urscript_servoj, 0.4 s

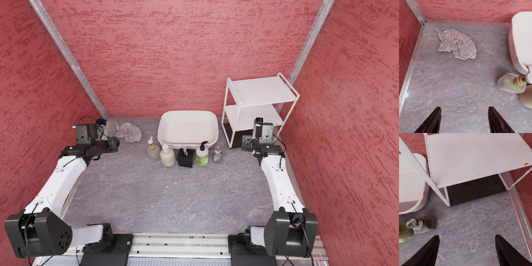R joints -3 78 67 -33 2 1, 388 -330 233, 72 -8 -69, -9 -100 1, 70. L joints 5 75 65 -35 1 0, 377 336 229, 71 5 -70, 8 -100 0, 56. Camera -110 -89 898, 64 1 -77, 1 -100 0
servoj([-0.0455, 1.3604, 1.1704, -0.5829, 0.0343, 0.0255]) # right
rq_move(58) # right
servoj([0.0853, 1.3150, 1.1421, -0.6044, 0.0109, 0.0043]) # left
rq_move(99) # left

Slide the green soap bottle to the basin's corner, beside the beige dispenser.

servoj([-0.0868, 1.3224, 1.1465, -0.6141, -0.0037, -0.0007]) # right
rq_move(59) # right
